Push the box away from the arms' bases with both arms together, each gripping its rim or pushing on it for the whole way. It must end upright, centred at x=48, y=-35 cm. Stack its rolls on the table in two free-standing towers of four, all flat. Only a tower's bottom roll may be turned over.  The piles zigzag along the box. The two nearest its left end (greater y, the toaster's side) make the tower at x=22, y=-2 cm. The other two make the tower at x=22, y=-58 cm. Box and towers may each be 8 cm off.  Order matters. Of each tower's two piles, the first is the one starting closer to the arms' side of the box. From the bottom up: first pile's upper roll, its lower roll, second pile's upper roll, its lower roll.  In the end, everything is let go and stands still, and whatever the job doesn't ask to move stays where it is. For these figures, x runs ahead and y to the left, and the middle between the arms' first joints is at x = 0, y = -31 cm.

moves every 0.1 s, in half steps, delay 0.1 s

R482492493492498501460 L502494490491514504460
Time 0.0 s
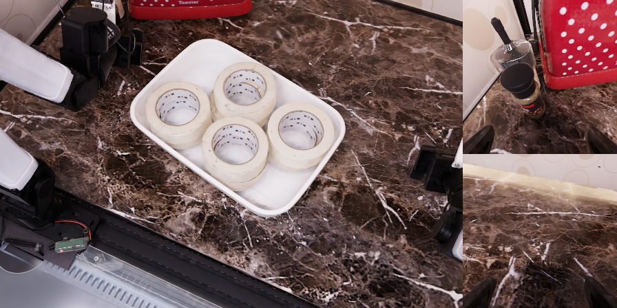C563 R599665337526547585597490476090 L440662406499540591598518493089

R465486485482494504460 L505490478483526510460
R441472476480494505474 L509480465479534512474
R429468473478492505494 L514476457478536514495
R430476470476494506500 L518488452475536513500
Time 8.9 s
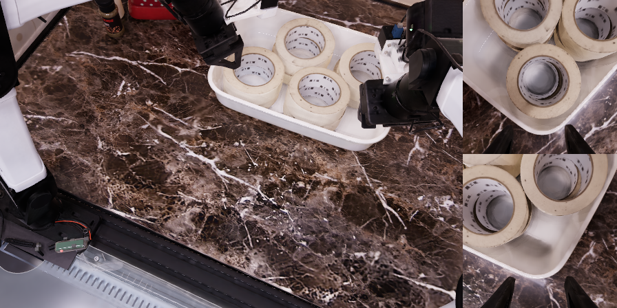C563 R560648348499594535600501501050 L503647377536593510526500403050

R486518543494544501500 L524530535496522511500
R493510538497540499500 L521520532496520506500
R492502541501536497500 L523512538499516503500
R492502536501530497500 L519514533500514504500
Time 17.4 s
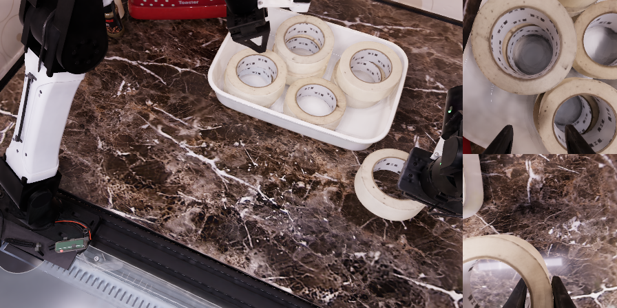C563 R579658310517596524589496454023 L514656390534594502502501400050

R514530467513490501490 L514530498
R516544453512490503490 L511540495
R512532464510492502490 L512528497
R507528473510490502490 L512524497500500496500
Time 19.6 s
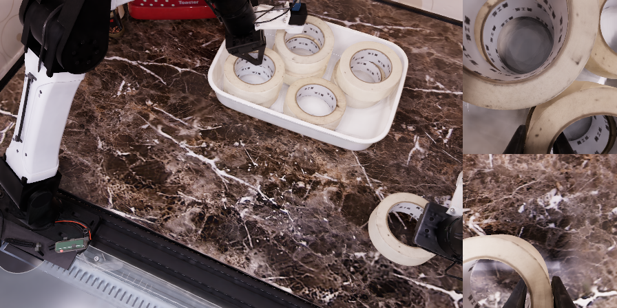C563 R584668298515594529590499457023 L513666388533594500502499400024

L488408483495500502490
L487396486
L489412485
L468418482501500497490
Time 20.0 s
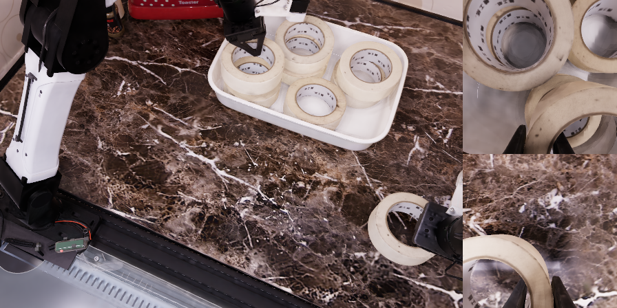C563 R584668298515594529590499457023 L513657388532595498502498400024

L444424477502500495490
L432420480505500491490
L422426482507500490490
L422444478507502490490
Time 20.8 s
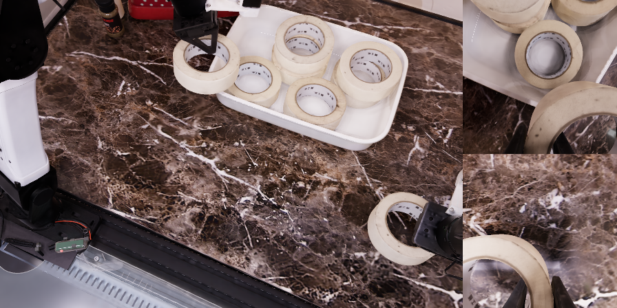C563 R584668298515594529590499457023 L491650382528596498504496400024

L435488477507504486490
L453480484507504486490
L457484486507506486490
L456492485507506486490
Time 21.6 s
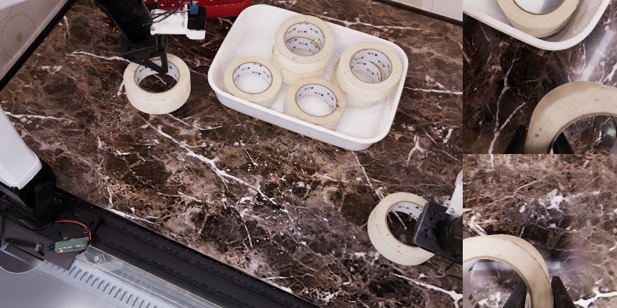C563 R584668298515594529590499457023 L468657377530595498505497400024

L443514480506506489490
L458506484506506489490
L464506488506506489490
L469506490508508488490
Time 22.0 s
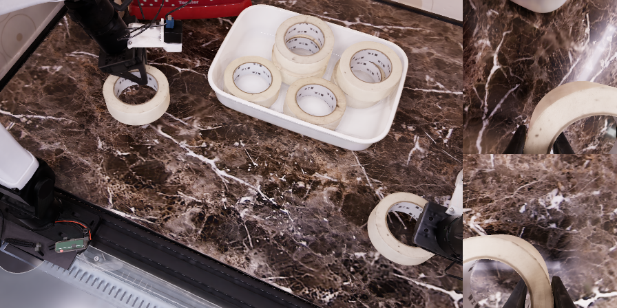C563 R584668298515594529590499457023 L458663374530595498505496400024

L463510486506506489490
L467506486506506489490
L480500489506506489490
L488496492506506489490
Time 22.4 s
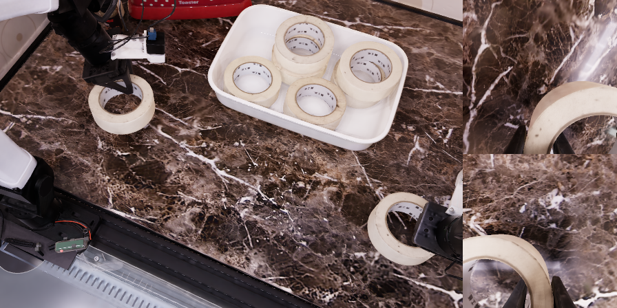C563 R584668298515594529590499457023 L450668372531595498504496400024

L492494493507506490490
L494492492505504491490
L496490491505504491490
L495490494504502489490
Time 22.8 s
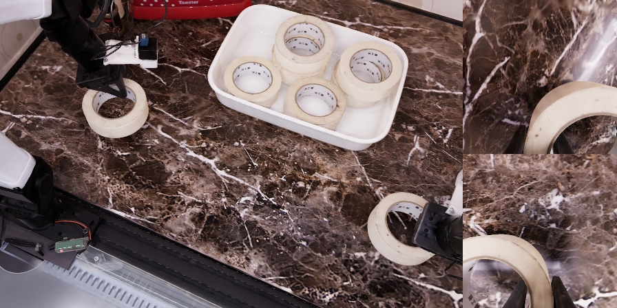C563 R584668298515594529590499457023 L448670372531595499503498400024

L494490492502502490490
L496490491502502490490
L501488493503504492490
L507486492503504492490
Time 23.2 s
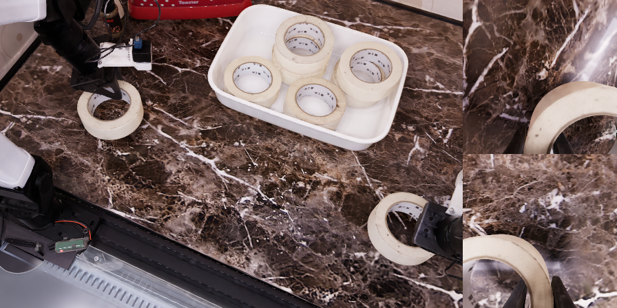C563 R584668298515594529590499457023 L445671372531595499503498400024

L510482493503502492490
L510482493503502492490
L509482491502502490490
L509482491500502491490
L509484491500500491490
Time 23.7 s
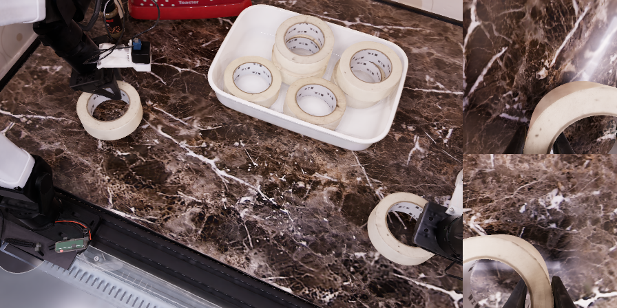C563 R584668298515594529590499457023 L445671372532595500502499400024

L509482491501500493490
L509482491501500493490
L509482491501500493490
L509484491501500493490
L509484491501500493490
L509486491501500493490
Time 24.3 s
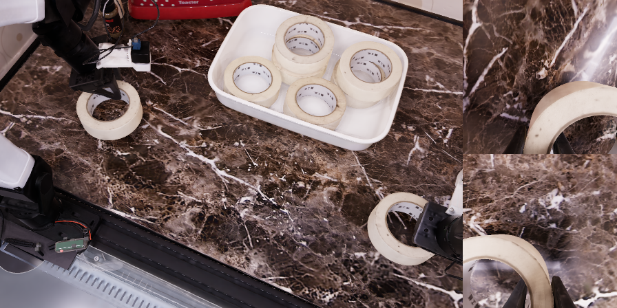C563 R584668298515594529590499457023 L445670372532595501502500400024

L507490492499500494490
L507490492499500494490
L508488494499500494490
L508488494499500494490
L508490494499500494490
L508490494499500494490
L506490495
L506490495
L506490495
L506490495
L506490495
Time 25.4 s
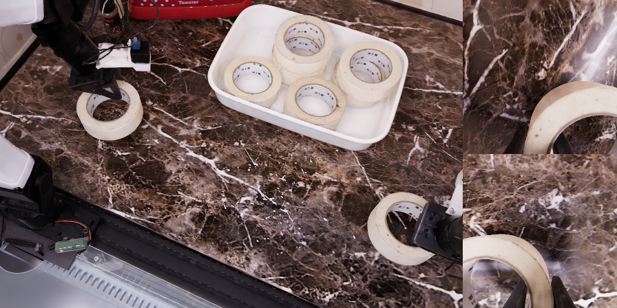C563 R584668298515594529590499457023 L446670371533594501502500400024

L505490496
L504492494
L502496495
L499498494
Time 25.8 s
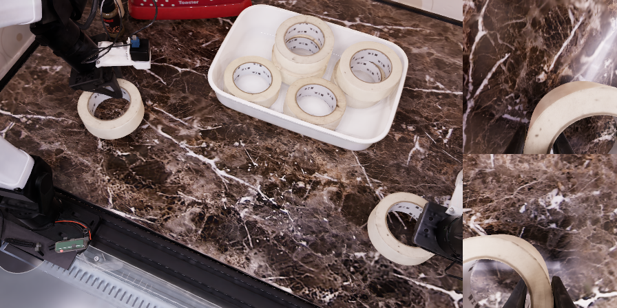C563 R584668298515594529590499457023 L446669371535594502502501400024

L499500494
L500500496
R502512505505500498490 L503516497500500500490
R507524510511500495490 L506534499504500498490
R506532508512500497490 L507542501
R502532505508500499490 L507542506
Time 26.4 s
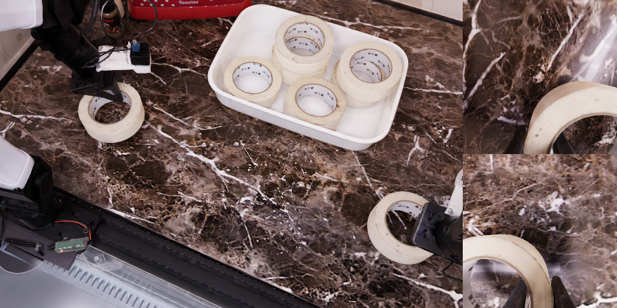C563 R584670299516594531590499457023 L446672370535594501502501400024

R504520509507500497490 L508532512
R506514508 L508528512
R504510505504500498528 L506520508502500499528
R504506500502502499528 L504514505500500500528
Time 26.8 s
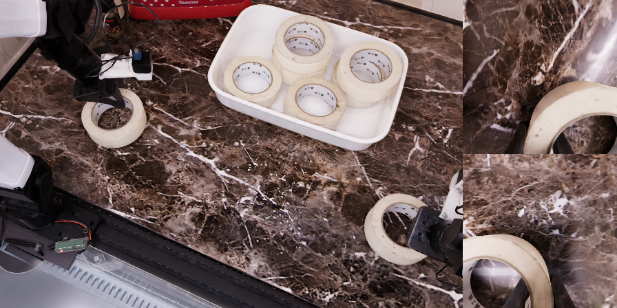C563 R584673300516593534591500458026 L446676371536593503502503400026

R501488497500502500524 L503486503498500501524
R499470494 L503462501
R497436497 L503414503
R494406507 L502374504
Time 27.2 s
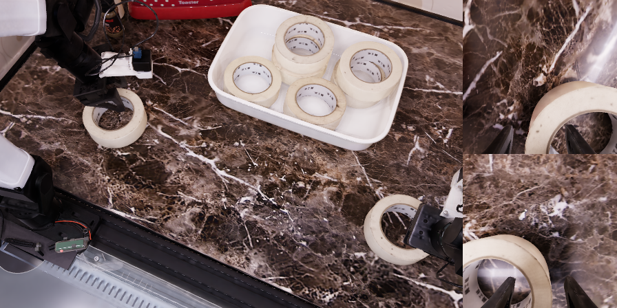C563 R585671301517592535591500458049 L447673371536593503502503400051

R480404524 L508354499498502501500
R468420532493504503500 L512356488493504503500
R462460532489508505500 L534398483485506505500
R467488530487514506500 L552432483483506506500
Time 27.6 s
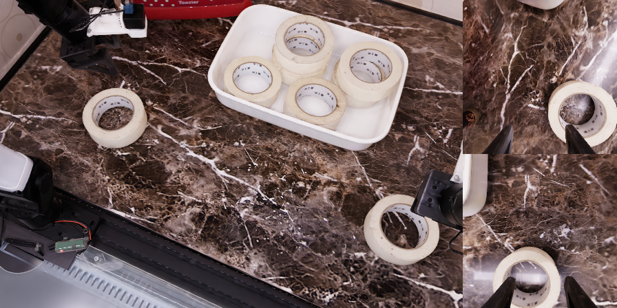C563 R581654310516590541593501462049 L449649376538592510501510401051

R474502529488516503500 L565458488481504506500
R487500519491516500500 L546482495484500507500
R491498528497514497500 L551490506488498508500
R490498537498514496500 L559494513493498508500
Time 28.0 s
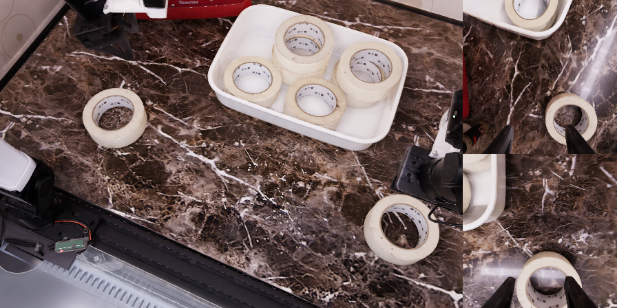C563 R575653317514592537592502460050 L459640375538592502496504400051

R484502549498512496500 L576494523494500507500
R491500543500512496500 L561498523497498508500
R492496545504512494500 L558498527497496508500
R492494550504512494500 L563498529498496510500
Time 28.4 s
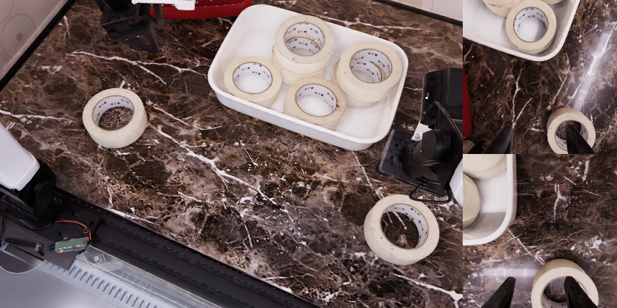C563 R570655324514593535591502459050 L471638376538592499493501400051

R485496559505512496500 L578498533500498509500
R493496549505512496500 L562504525500498509500
R493498547504512494500 L559510524500498509500
R490496551502510495500 L562512527500498509500
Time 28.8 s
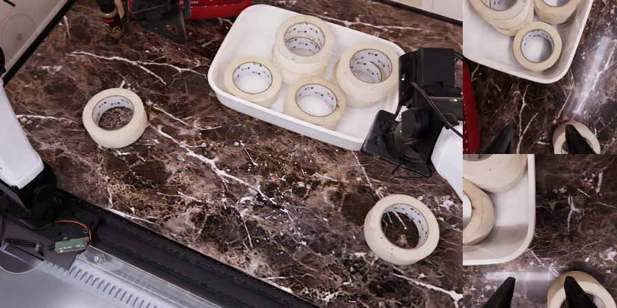C563 R567655331514592536591502458050 L482636379538592498491501400051

R484498562502510495500 L579514535500500509500
R491498548502510495500 L564518526500500509500
R492498545502510495500 L559530524500498509500
R490498546502510495500 L561538523500498509500
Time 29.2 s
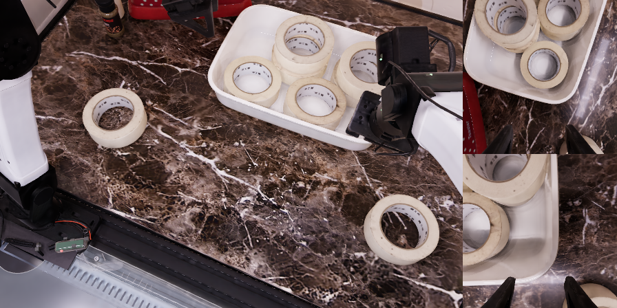C563 R562655341515592536590503457050 L494637383538592496489500401051

R484498558502510495500 L575544530501500508500
R490500542499510494500 L562542525501500508500
R492502541499510494500 L554554524501500508500
R493500538499510494500 L548556524503500507500
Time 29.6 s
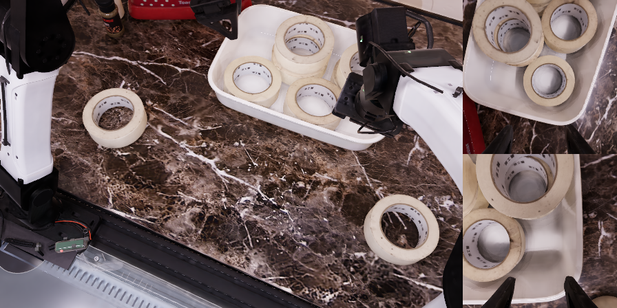C563 R558655350515591538590503456050 L503641385537593494488498401051

R493502538499508494500 L552558527505500506500
R494504531497508493500 L551558525505500506500
R500506520495508494500 L543550522506500504500
R503506516495508494500 L535542524506500504500
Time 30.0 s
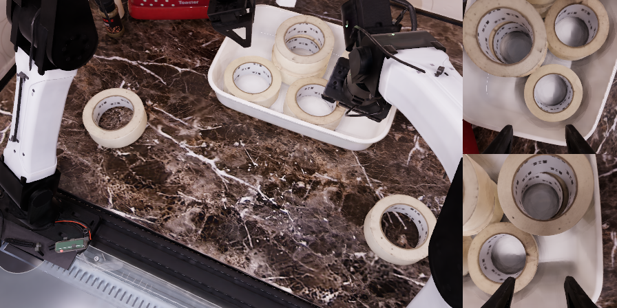C563 R555654356515591539589504456050 L509647387535593492487497401051

R504506509495508494500 L529536522506500504500
R507506506495508494500 L527534521506500504500
R506506504495508494500 L524536515506500504500
R508506503495508494500 L522536514506502504500
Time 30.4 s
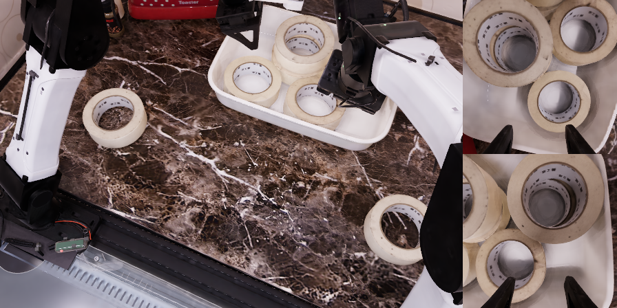C563 R553654359515591540589505455050 L512650388536593492486497401051

R506508504494506492500 L522536514506502504500
R506508504494506492500 L523540516504502505500
R509508500494506492500 L520536515504502505500
R512508497495506494500 L517528514506502504500
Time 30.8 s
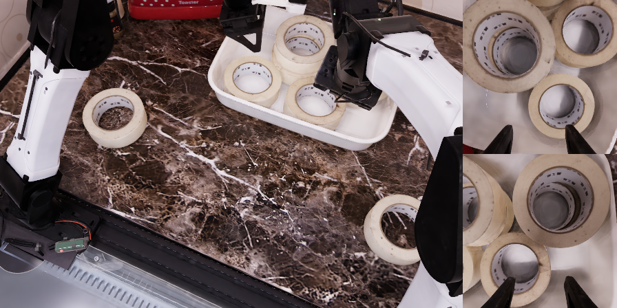C563 R552654361516590540589504454050 L513653389535593492485497401051

R515506493495506494500 L514522511506500504500
R514506492495506494500 L513520510506500504500
R515506493495506494500 L513520510506500504500
R515506493495506494500 L511520510506500504500
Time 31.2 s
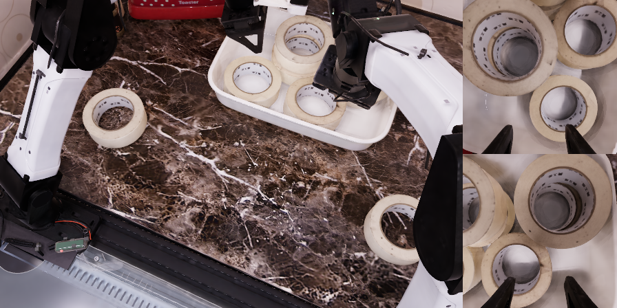C563 R552654362516590540589504454050 L514653389536593492485497401051

R515506493495506494500 L511520510506500504500
R515506493495506494500 L511520510506500504500
R515506493495506494500 L510520509504500505500
R512506492495504494500 L510520509504500505500
R508506494496504495500 L509520509504500505500
R507504497 L507516510
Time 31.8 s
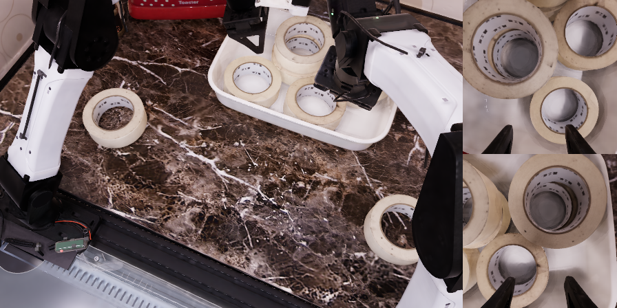C563 R553655361519591537588502452050 L515654389535593492485497401051

R504502498 L507516510
L507514510
L506516508
L506516508
L506516508
L506516508
L506516508
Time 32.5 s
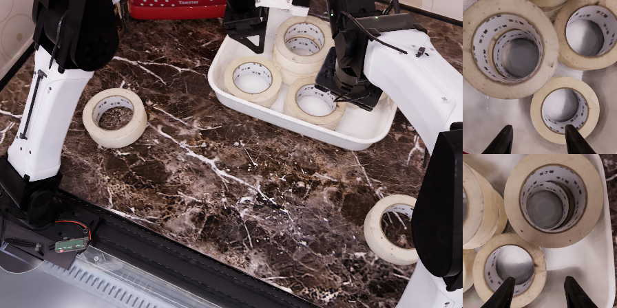C563 R554655361520591537588501452050 L515654389535593493485498401051

L505514506
L504508505
L502502505
L502502504
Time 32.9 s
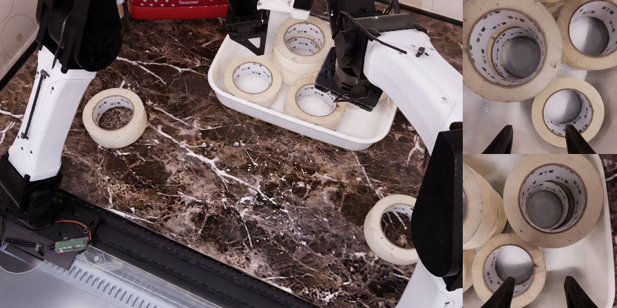C563 R554655361520591537588501452050 L515656390534594493485498401051

L502502504
L502502504
L502502504
R498518510504500500500 L511522506505510498500
R495534522510500502500 L520544511508520494500
R494560520509500500500 L517570510506518495500
R496582511 L512592503504514498500
R496582502 L505590498500508500500
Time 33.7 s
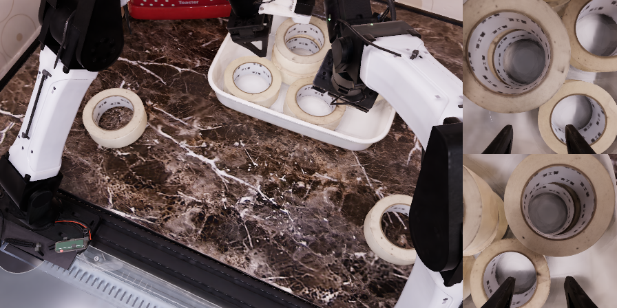C563 R554662362520590538587501451050 L517663391535594494479502402051

R496570502503498501500 L505576498499506498500
R495548502 L505554498
R495538504504498500500 L503544497499504498500
R497530497500498500500 L499534494
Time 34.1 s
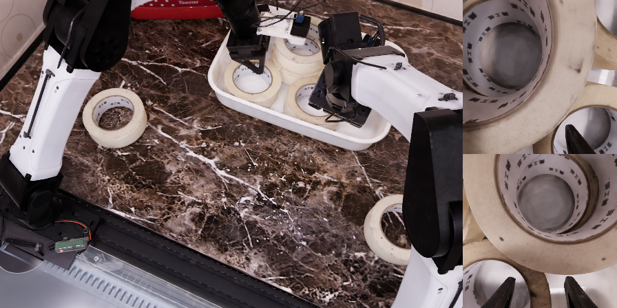C563 R554670362520590538587501451050 L516672390534594493478501402051

R497528493 L498528490495504502500
R497522488498498501460 L495522489495504502460
R498518490498498501460 L498518490495504502460
R499514492498498501468 L497512493496504502467
